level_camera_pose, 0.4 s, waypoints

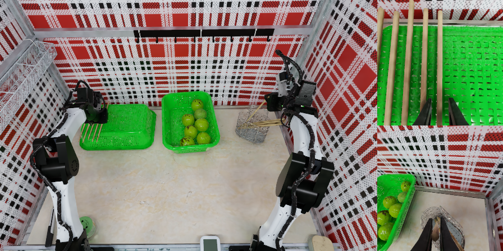R 323 615 661, -28 44 85, 96 17 23, 8. L -429 789 703, -1 83 56, 100 0 2, 20. Camera 903, -1 77 64, 100 1 0
R581654415472544585596517523008 L393697426499583556600500502020

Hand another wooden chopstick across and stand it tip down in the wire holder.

R579657418470544585595520523030 L393698426499583556600500502000
